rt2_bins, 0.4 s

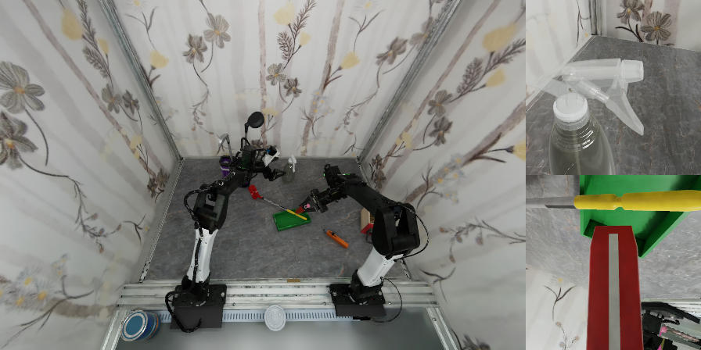R 311 -120 142, -7 74 -67, -84 -40 -35, 27. L 522 -24 185, 28 -92 -28, -96 -29 0, 96. Camera -112 73 897, 63 -2 -78, -1 -100 1

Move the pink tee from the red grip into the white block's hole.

0 129 128 130 128 128 128 255 126 126 129 129 126 128 11
